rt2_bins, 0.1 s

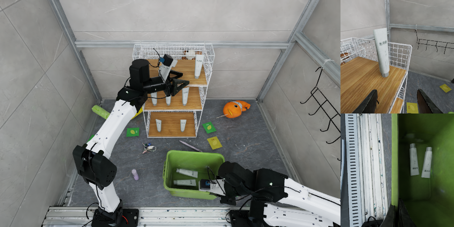R 70 -104 160, 11 50 -86, 99 -8 8, 3. L 421 13 451, 39 -92 -8, -92 -39 1, 55. Camera -129 59 883, 65 1 -76, 1 -100 0

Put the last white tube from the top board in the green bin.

0 128 128 128 128 128 128 255 131 128 128 125 128 128 94
